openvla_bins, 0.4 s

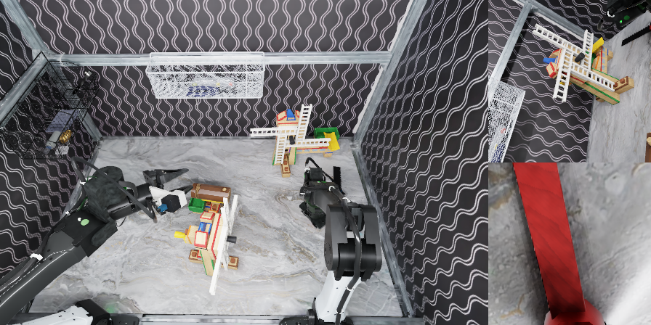R 256 202 976, 22 49 84, 55 65 -52, 33. L -151 46 703, 82 -31 49, 17 93 32, 45. Camera 914, -1 -62 -79

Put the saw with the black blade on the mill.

128 128 128 128 128 128 0 128 137 115 152 147 115 119
